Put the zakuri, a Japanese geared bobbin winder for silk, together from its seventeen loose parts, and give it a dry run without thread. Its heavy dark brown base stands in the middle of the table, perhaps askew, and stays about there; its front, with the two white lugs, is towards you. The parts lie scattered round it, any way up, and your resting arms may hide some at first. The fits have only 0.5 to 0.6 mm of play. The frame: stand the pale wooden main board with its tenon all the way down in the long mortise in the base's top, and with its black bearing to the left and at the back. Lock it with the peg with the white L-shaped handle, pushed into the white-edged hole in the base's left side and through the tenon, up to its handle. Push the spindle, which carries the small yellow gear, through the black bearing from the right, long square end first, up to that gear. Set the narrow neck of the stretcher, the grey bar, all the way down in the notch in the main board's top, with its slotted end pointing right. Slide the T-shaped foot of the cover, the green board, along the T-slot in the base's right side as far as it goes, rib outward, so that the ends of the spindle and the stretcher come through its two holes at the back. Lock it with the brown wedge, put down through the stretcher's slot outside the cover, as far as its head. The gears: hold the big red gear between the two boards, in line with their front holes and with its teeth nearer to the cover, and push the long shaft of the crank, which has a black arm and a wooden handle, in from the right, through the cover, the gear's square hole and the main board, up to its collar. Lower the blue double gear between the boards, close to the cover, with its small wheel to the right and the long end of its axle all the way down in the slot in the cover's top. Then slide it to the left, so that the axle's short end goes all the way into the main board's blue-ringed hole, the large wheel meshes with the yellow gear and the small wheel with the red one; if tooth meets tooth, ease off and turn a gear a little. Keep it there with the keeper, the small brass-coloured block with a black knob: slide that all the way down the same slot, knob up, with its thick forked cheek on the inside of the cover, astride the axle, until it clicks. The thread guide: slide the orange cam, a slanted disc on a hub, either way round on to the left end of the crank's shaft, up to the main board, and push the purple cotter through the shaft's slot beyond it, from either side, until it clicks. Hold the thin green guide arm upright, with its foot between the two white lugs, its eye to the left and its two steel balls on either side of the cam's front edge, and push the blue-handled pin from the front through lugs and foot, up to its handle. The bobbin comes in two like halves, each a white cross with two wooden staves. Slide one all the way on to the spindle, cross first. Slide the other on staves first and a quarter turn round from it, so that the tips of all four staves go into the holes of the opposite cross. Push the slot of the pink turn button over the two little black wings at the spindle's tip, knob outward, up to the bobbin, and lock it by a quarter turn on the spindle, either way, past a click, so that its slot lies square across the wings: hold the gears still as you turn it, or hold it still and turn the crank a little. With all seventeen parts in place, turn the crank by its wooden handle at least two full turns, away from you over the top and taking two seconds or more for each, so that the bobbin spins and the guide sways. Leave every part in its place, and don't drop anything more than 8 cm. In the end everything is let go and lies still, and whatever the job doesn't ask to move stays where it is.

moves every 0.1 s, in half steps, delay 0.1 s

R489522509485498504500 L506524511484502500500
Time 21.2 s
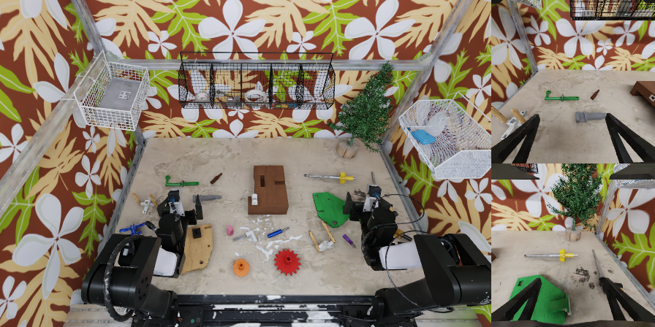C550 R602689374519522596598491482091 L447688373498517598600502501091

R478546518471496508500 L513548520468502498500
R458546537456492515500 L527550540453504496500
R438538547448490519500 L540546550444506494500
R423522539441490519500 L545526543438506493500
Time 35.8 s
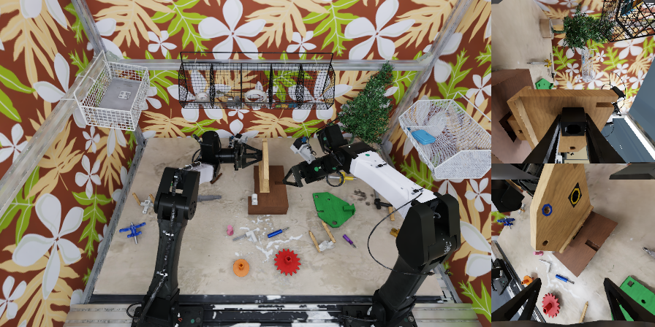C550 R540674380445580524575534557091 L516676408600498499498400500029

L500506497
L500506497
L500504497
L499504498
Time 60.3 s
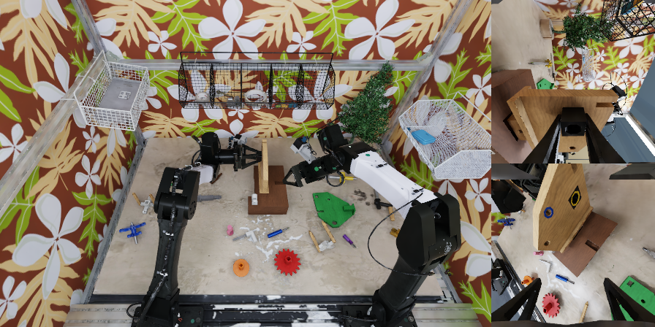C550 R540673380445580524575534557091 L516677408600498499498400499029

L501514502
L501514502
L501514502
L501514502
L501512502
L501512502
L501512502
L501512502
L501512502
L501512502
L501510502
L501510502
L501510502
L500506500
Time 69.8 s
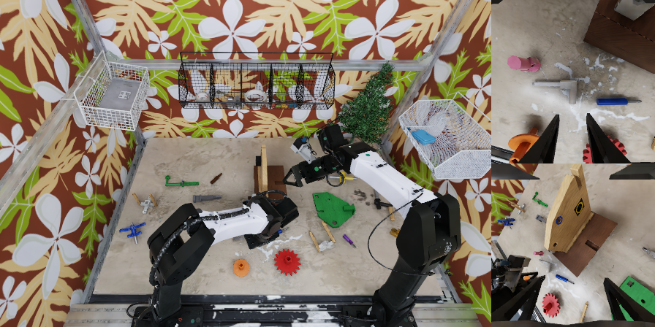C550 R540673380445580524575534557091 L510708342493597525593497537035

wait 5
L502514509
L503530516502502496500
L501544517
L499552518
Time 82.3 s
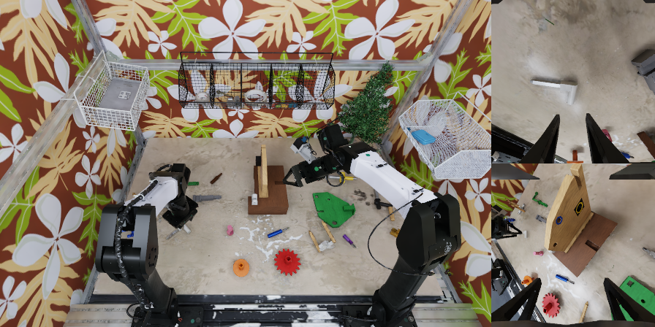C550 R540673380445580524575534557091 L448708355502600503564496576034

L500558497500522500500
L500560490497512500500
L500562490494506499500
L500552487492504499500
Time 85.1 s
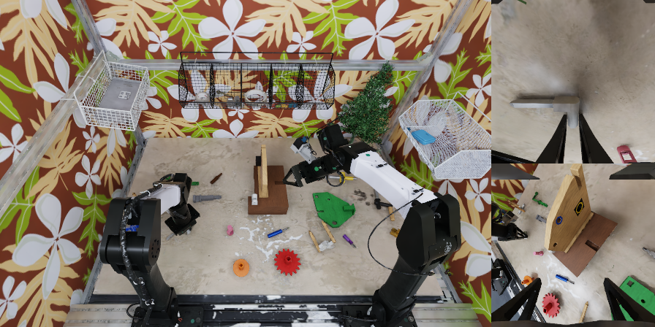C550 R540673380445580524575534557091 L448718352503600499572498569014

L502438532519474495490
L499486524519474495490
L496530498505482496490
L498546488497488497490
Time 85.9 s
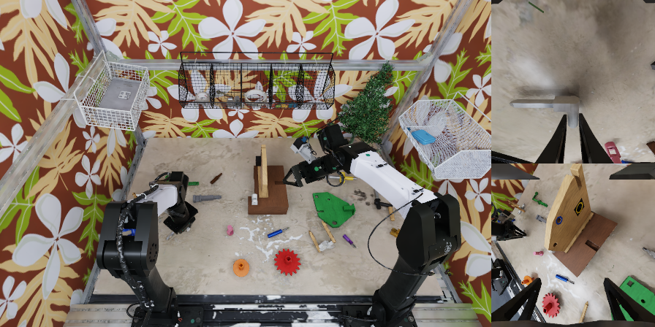C550 R540673380445580524575534557091 L448716355506600505564492577014

L501500502
hold
hold
hold
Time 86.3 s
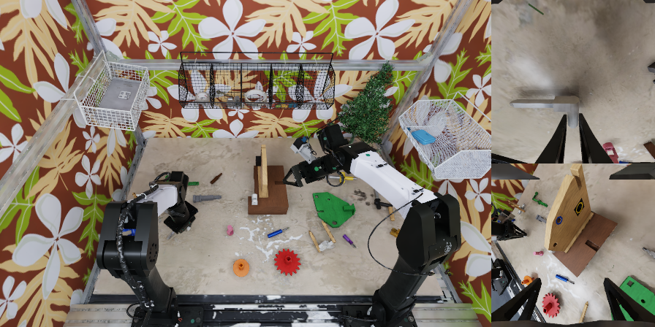C550 R540673380445580524575534557091 L448716355506600506562492578014

hold
hold
hold
L500504503501502502490
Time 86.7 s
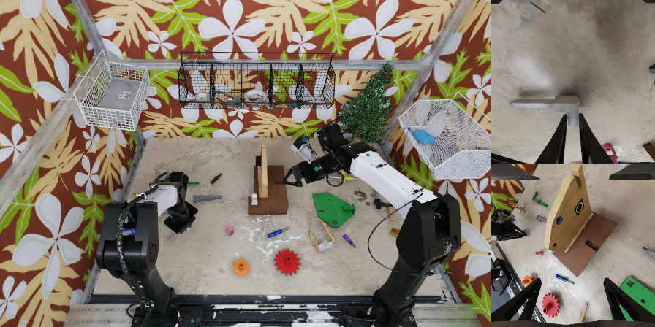C550 R540673380445580524575534557091 L448716355506600506561492579014

L500510503501502504490
L501514502
L502518499499504506490
L500516497498504504490
L499512498
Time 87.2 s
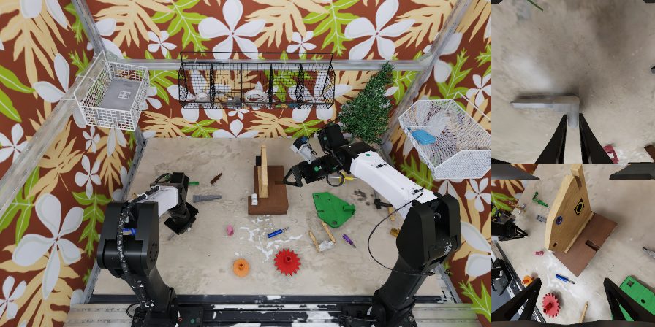C550 R540673380445580524575534557091 L448717355505600506561492578014

L496506501
L496504501
L497504500
L497504500
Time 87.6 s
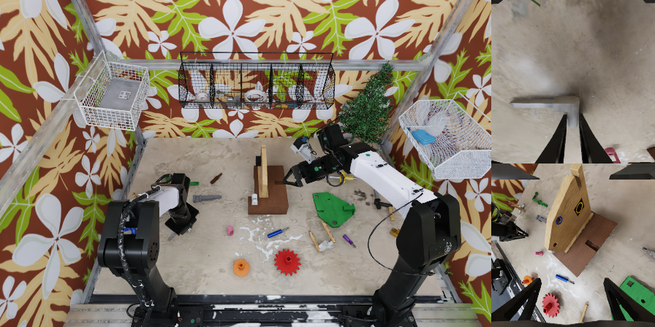C550 R540673380445580524575534557091 L448718355505600506562492578014

hold
L498502501500502503514
L498502501498502501513
L498502501498502501511
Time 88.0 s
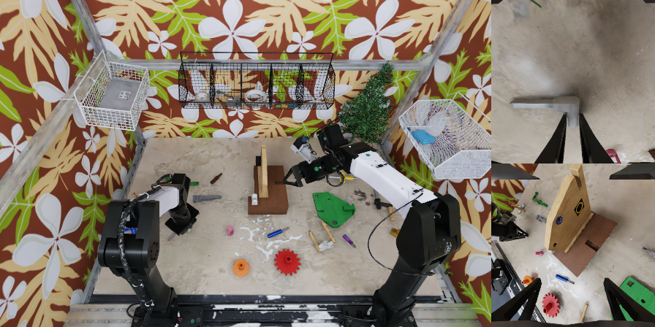C550 R540673380445580524575534557091 L448719355504600506562493578020

hold
L500496503
L501496502
L501496502
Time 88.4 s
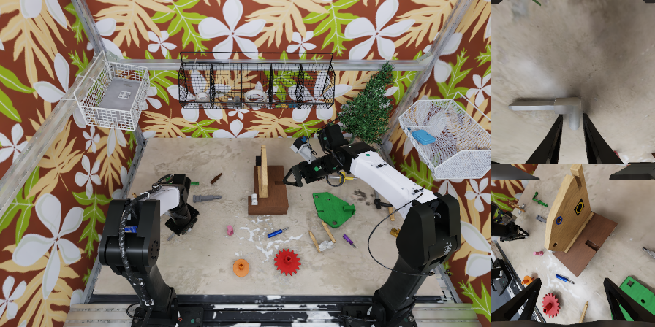C550 R540673380445580524575534557091 L448719354504600505562494578025

L500496503
L500496503
L501496502
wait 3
L501480492497498500509
L499464483493498501509
L498442481493498501505
L499424483
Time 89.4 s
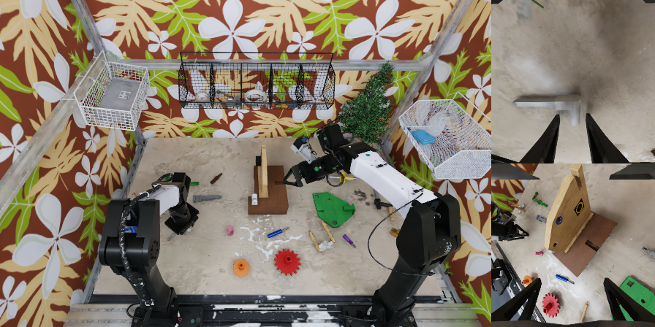C550 R540673380445580524575534557091 L448717354504600503563495578034

L501436494498496501500
L503456503498494501500
L503480497496494501500
L502494493496496501500
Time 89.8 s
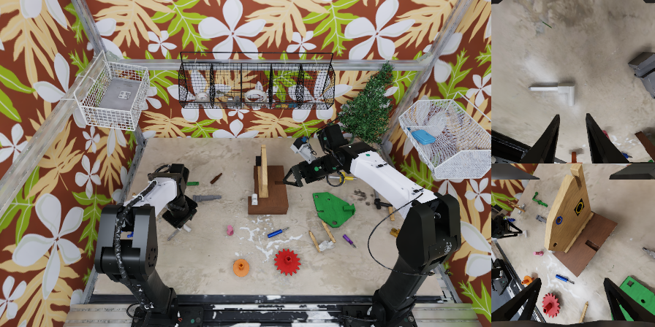C550 R540673380445580524575534557091 L448708356503600504563494578034

L501500489496496501500
L501502492
L499502493
L501502494
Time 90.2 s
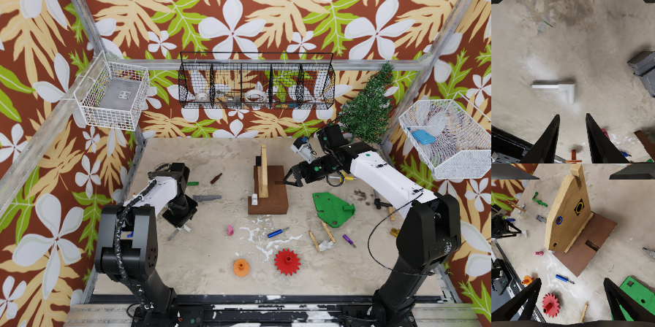C550 R540673380445580524575534557091 L448707355503600503562495578034

L499502496
L499502496
L500502497
hold
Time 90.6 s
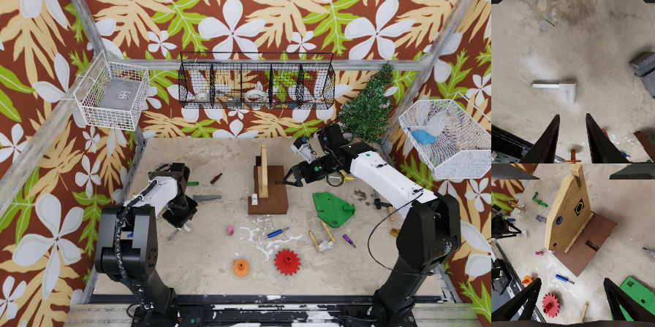C550 R540673380445580524575534557091 L448707355503600503561496579034

hold
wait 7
L500520503
L498538507502500499500
L498552510
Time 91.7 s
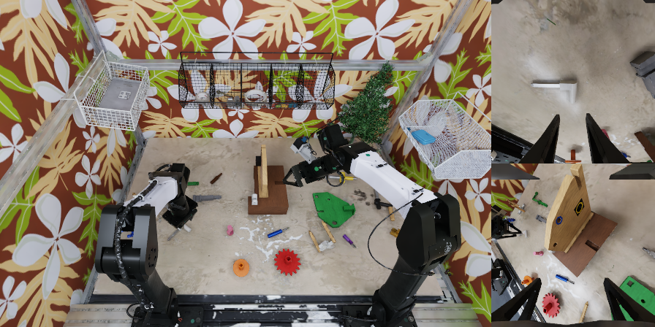C550 R540673380445580524575534557091 L448708354503600502561497579034

L497554513
L498546514504500499500
L498542514504500499500
L498528514
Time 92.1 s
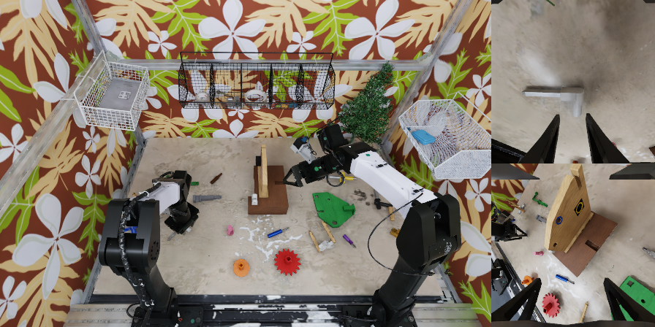C550 R540673380445580524575534557091 L448716353503600500561499579034

L498516514
L498506514
L498502514
L499502511
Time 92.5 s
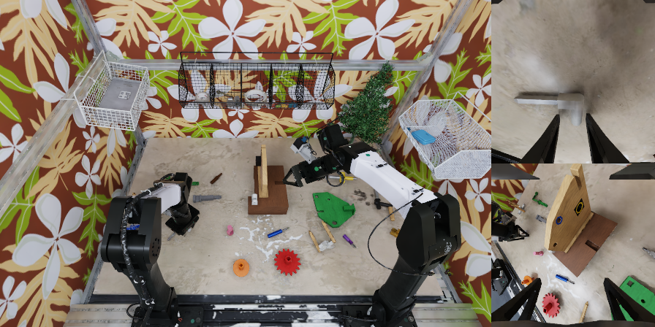C550 R540673380445580524575534557091 L448718353503600500561498579034

L498502510
L499502508
L499502506
hold
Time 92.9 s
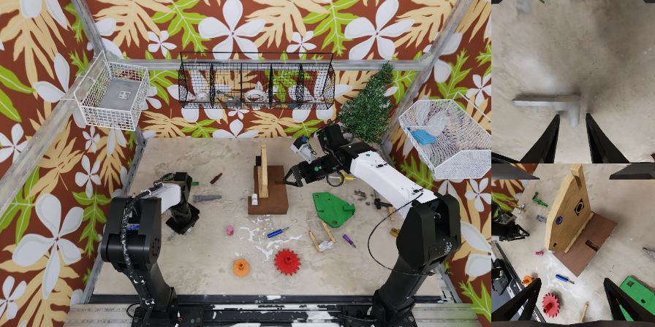C550 R540673380445580524575534557091 L448718354503600502561497579034

hold
L500500500500500500467
L500500500500500500467
L500500500500500500486
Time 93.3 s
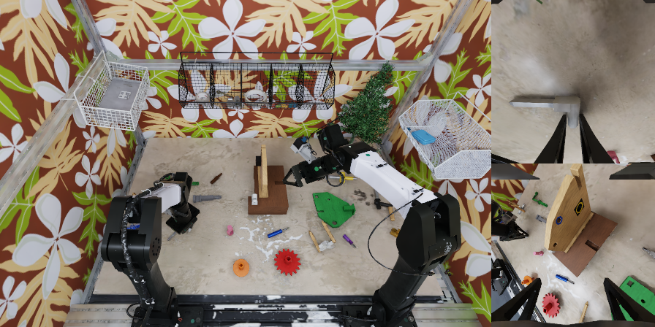C550 R540673380445580524575534557091 L448719355503600502561497579014

L500500500500500500488
L500500500500500500488
L500500500500500500488
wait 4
L501482492497500500490
L500466484493500501490
L504438502502500496490
L510410528515502493490
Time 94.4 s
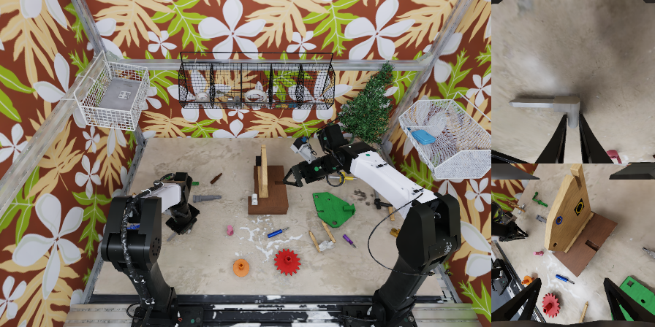C550 R540673380445580524575534557091 L448718353503600499561499579014

L505440529522500492490
L498482514521498494490
L497522490508498494490
L499540483499500496490
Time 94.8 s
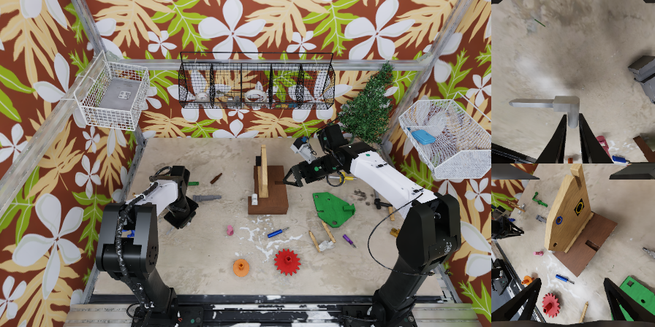C550 R540673380445580524575534557091 L448712356504600507561492579014

L503522497
L505510506
L505502506
L504500505
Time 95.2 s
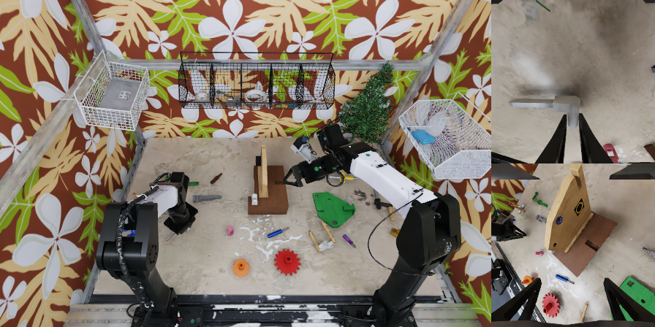C550 R540673380445580524575534557091 L448716354505600506561492579014

L504500502
hold
hold
hold
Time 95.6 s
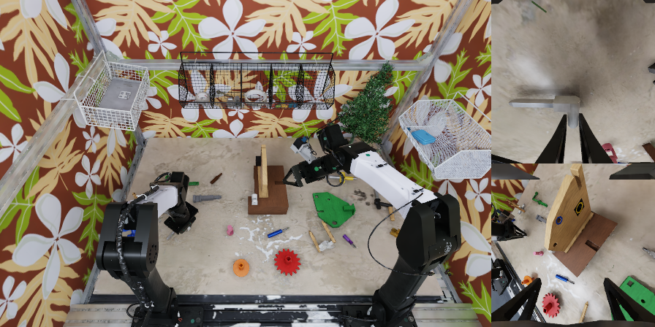C550 R540673380445580524575534557091 L448716355506600507561491579014

hold
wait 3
L498504501
L498510501500498503490
L500514500
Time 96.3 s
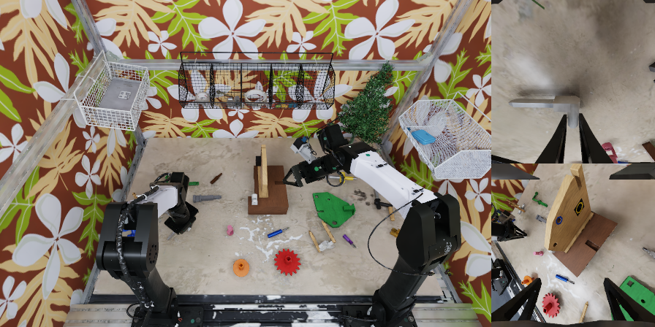C550 R540673380445580524575534557091 L448716355506600507561491579014

L502518499497498503490
L502516499
L500510500
L500504500
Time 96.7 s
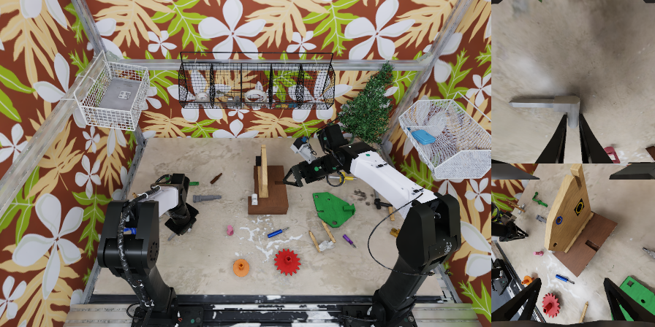C550 R540673380445580524575534557091 L448718354506600506561492579014

hold
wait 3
L497504500
hold
hold
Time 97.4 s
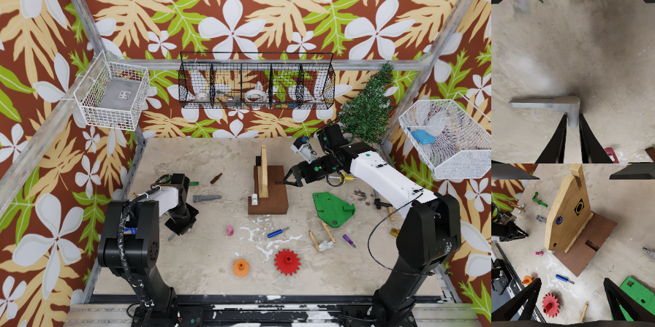C550 R540673380445580524575534557091 L448718355506600506560492580014

hold
L500500500
hold
hold
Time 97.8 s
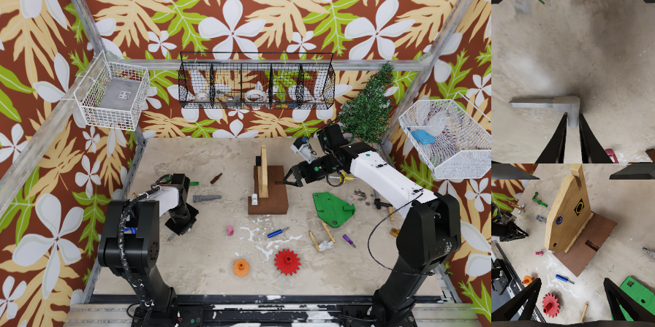C550 R540673380445580524575534557091 L448718355505600506560492580014

hold
L500500500500500500514
L500500500500500500513
L500500500500500500511
L501496502
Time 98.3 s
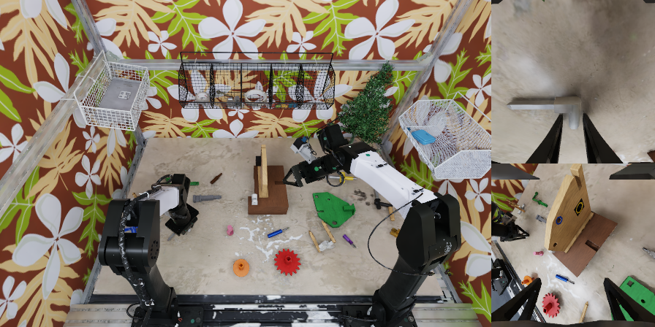C550 R540673380445580524575534557091 L448719354505600505560493580025

L501496502
L501496502
L501496502
L501496502
L501496502
L501496502
L501496502
L501496502
L501496502
L501496502
L501496502
L501496502
L501496502
L501496502
L501496502
L501496502
L501496502
L500496503
L498496501
L498496501
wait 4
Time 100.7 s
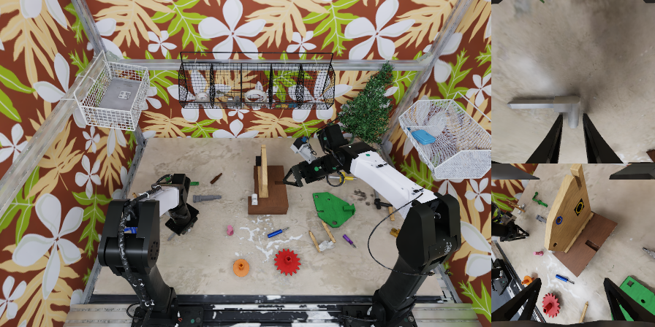C550 R540673380445580524575534557091 L448719355505600506560492580025

hold
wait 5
L502500499500500500475
L502500499500500500475
L502500499500500500488
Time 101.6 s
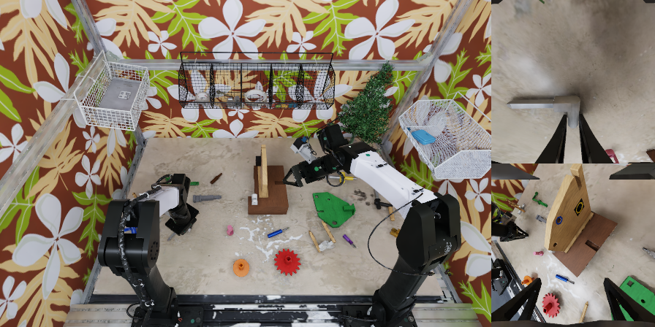C550 R540673380445580524575534557091 L448719355505600506560492580014

L500500500500500500488
L500500500500500500488
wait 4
L497488500500512500490
L494474499500526500490
L491474502500548500490
L492478509502568499490
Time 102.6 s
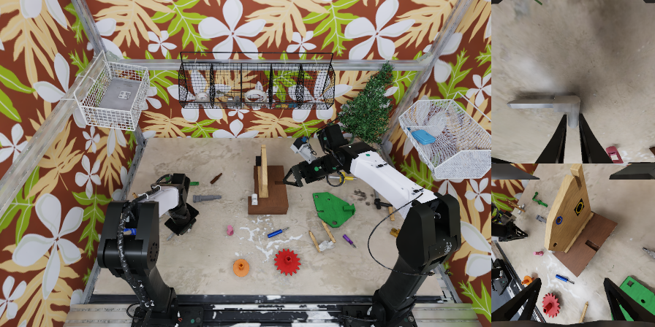C550 R540673380445580524575534557091 L448717354505600505565493576014

L489488512502590499490
L488494510500610500490
L486498511500622500490
L484502513497628500490
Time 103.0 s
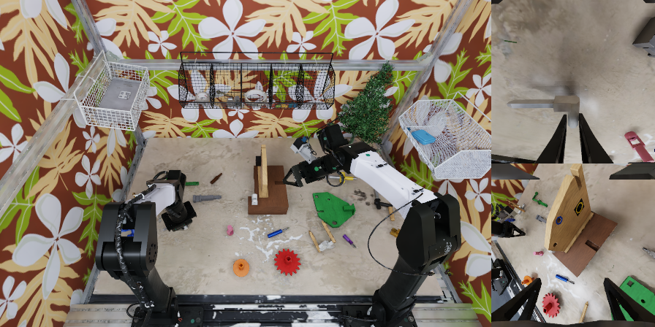C550 R540673380445580524575534557091 L446714355506600504590493543014

L484508513497632500490
L485512510494634499490
L486510508496630498490
L486508511496626498490
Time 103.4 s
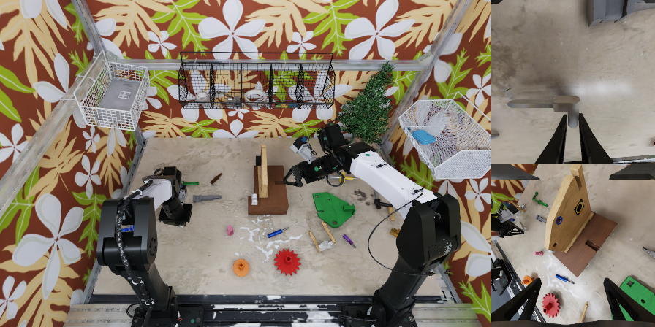C550 R540673380445580524575534557091 L443714357506600500599494484014

L489508512496606498490
L492510512496586498490
L495516509497560497490
L495520509499542498490
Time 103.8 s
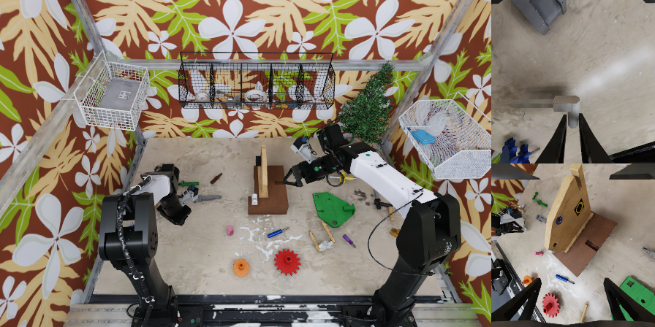C550 R540673380445580524575534557091 L441714358505600497579494440014

L495526507497526497490
L497532505496518498490
L497528505497512497490
L497522505497508497490
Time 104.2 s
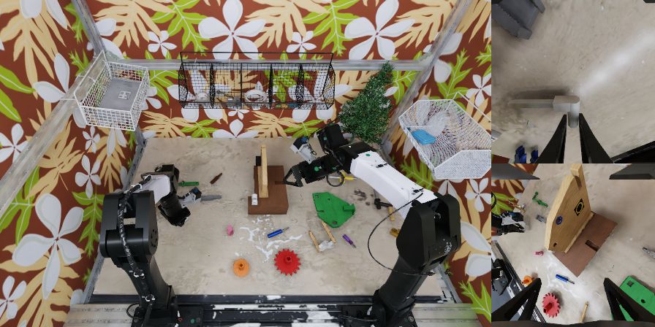C550 R540673380445580524575534557091 L440715358504600495570493429014

L498518504
L498518504
L500518503
L500518503
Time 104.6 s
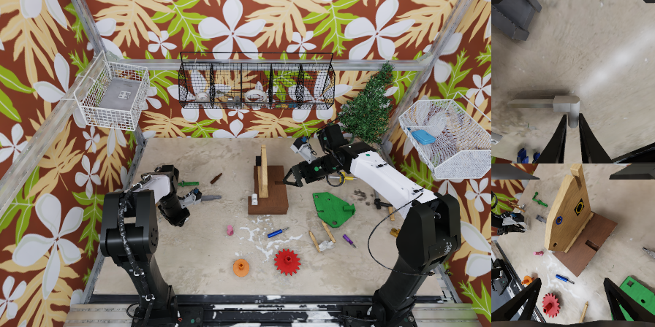C550 R540673380445580524575534557091 L440716359504600495568493427014

L500514503
L503508503
L503502503
L504500502
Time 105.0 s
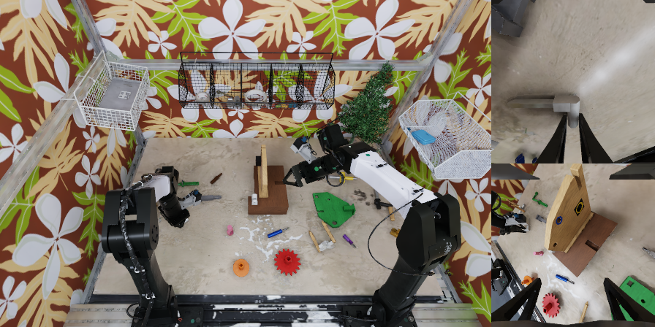C550 R540673380445580524575534557091 L440718359505600494568492427014

L504498502
hold
L503498500500498500514
L500498500500498500513
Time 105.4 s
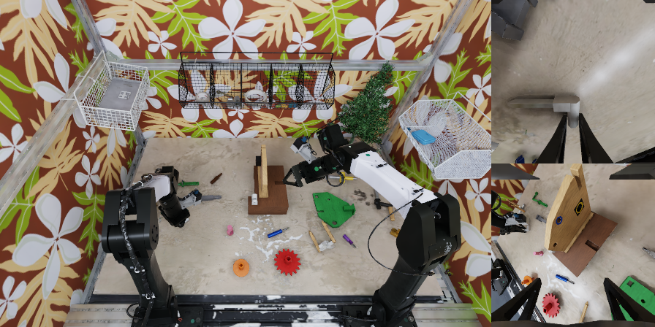C550 R540673380445580524575534557091 L440718359505600494568492427014

L500498500500500500511
hold
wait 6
L501480494497500500500
L500462487493500501500
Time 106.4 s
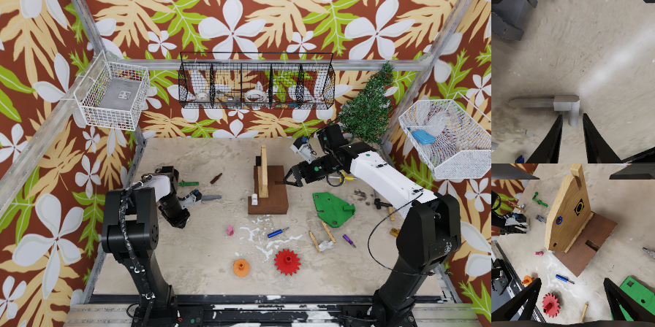C550 R540673380445580524575534557091 L440718359506600494568492427025

L494436489495488507500
L488418494499476511500
L489404509517446527500
L492400522533420541500
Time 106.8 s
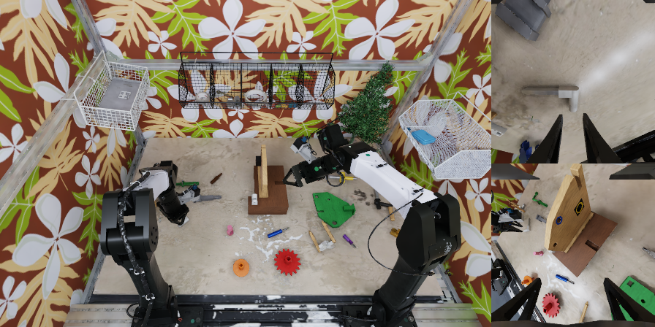C550 R540673380445580524575534557091 L439711360504600493573492432025

L500424523546402545500
L506446526556394544500
L502478524569388537500
L500496526579386531500
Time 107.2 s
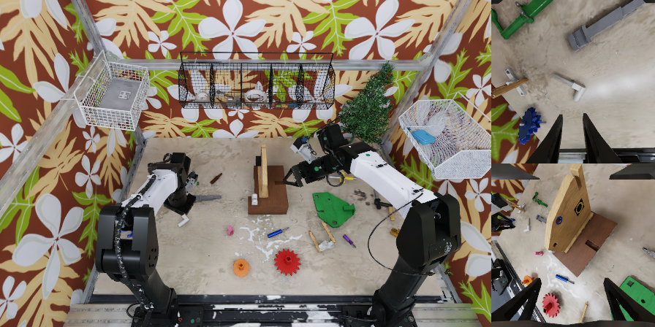C550 R540673380445580524575534557091 L443700363485598511592518466025

L500506526593390523500
L504504533605392516500
L506504526617400506500
L508504519627406498500
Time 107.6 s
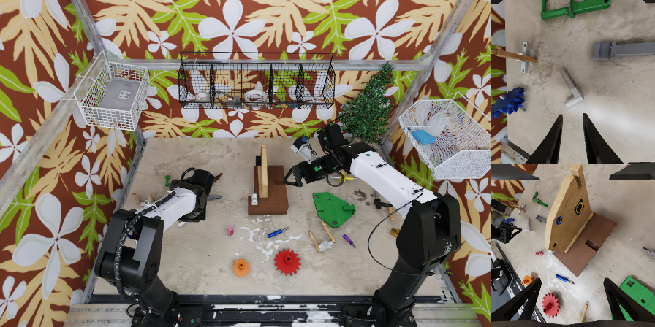C550 R540673380445580524575534557091 L447706362464588530593532517025

L503506497621422495500
L500504487613436491500
L493496485590454494500
L487494484569468496500
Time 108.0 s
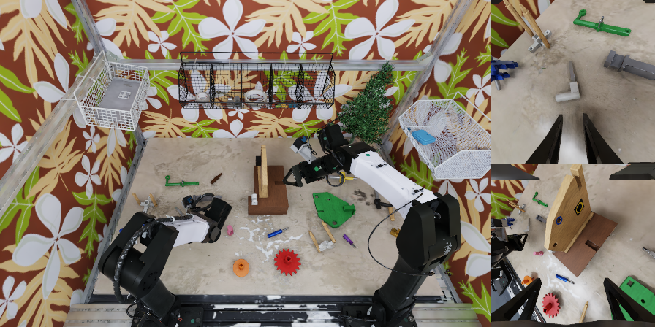C550 R540673380445580524575534557091 L449713357451570552582516556025

L487486497548478500500
L486484501532484502500
L488482507524490504500
L488484504518492506500
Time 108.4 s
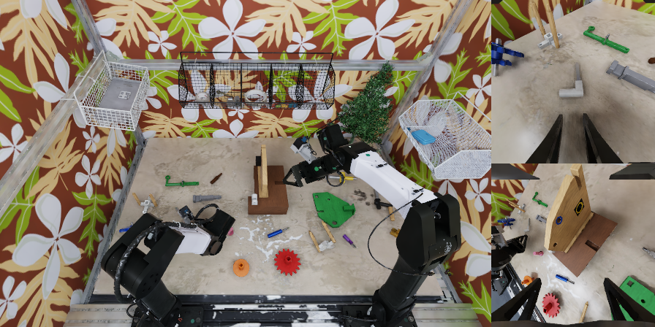C550 R540673380445580524575534557091 L449714356449561560577501564025

L487486500513494507500
L485488497510494510500
L487492497508496509500
L492492499505498506500
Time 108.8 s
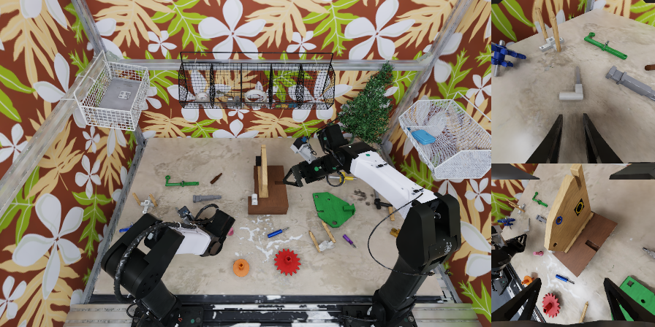C550 R540673380445580524575534557091 L448712356447558562575499566025

L494496499
hold
hold
hold
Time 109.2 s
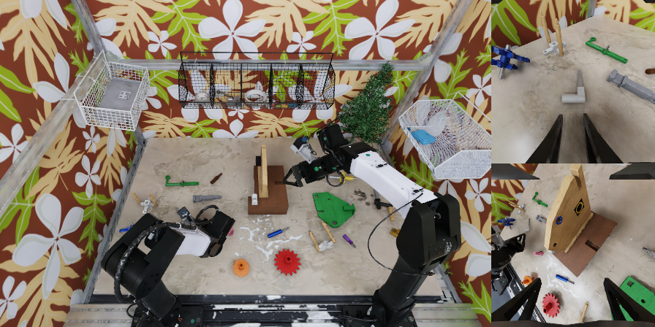C550 R540673380445580524575534557091 L447712356445555562574499567025

hold
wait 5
L495506517503502500538
L488512533504502499538
L482520538504502499520
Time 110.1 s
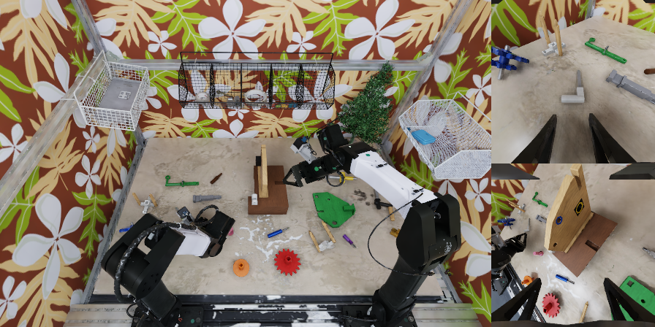C550 R540673380445580524575534557091 L447712357445555563575499566052

L476526540
L479528532500502497500
L481528528497502497500
L492518522
